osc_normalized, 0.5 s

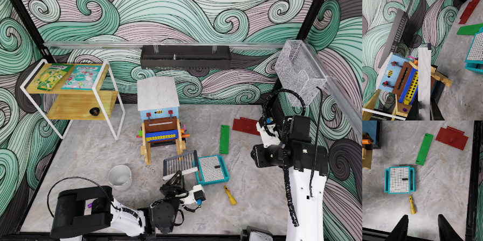R 241 -322 285, 54 12 -84, 17 -99 -3, 39. L 220 -57 167, 97 -25 0, -10 -39 -92, 14. Camera -124 -68 885, 65 1 -76, 1 -100 0

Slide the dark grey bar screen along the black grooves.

[0.004, 0.000, 0.006, -0.005, 0.001, 0.007, 0.16, -0.056, 0.179, -0.146, 0.404, -0.061, 0.047, 1.00]
